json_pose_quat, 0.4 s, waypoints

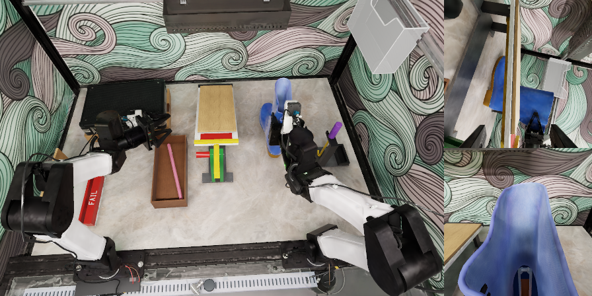R 368 -228 220, 99 1 -13, 0 -100 0, 50. L 396 132 171, 56 -80 -22, 25 -8 96, 58. Camera -124 -23 853, 52 -2 -85, -5 -100 -1
{"right": {"position": [0.368, -0.228, 0.220], "rotation": [0.003, -0.752, 0.000, -0.659], "gripper": 0.050}, "left": {"position": [0.396, 0.132, 0.171], "rotation": [0.611, 0.722, 0.293, 0.138], "gripper": 0.058}}

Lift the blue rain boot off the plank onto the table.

{"right": {"position": [0.358, -0.229, 0.218], "rotation": [-0.001, -0.754, -0.005, -0.657], "gripper": 0.078}}
